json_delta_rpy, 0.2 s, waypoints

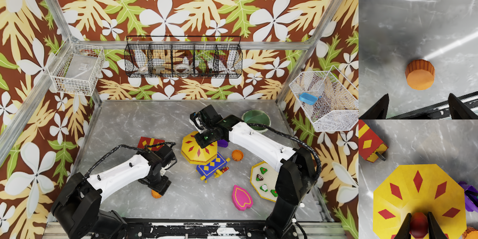R 351 -35 153, 34 27 -90, 59 -81 -2, 20. L 170 162 67, -1 1 -100, -49 -87 -1, 78. Camera -117 59 888, 63 0 -78, 0 -100 0

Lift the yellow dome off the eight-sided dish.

{"right": {"position": {"x": 64.3, "y": 43.7, "z": -5.9}, "rotation": {"roll": 0.9, "pitch": -2.5, "yaw": 1.8}, "grip": 0.16}, "left": {"position": {"x": -0.1, "y": 0.0, "z": -0.1}, "grip": 0.84}}
